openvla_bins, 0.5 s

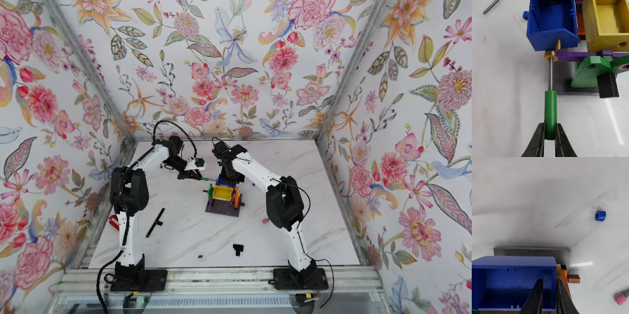R -9 109 916, 3 45 89, 99 12 -10, 15. L -177 97 952, 66 55 51, -16 77 -62, 12. Camera 901, 0 -64 -77

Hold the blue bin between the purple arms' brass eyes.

128 128 128 128 128 128 39 138 129 127 128 128 128 0
